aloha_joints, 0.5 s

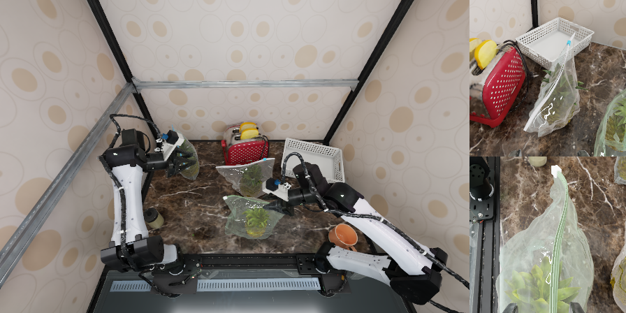R joints 43 61 67 -51 -29 -26, 156 -57 285, 11 77 -63, 99 -16 -2, 34. L joints 15 80 100 -86 66 63, 274 218 395, 39 -84 -38, -90 -43 1, 35. Camera -126 65 886, 64 -1 -77, -1 -100 0
[0.268, 1.399, 1.740, -1.492, 1.145, 1.101, 0.37, 0.747, 1.059, 1.163, -0.893, -0.504, -0.455, 0.37]

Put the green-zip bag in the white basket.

[0.268, 1.399, 1.740, -1.489, 1.145, 1.101, 0.38, 0.797, 1.085, 1.098, -0.740, -0.456, -0.396, 0.38]
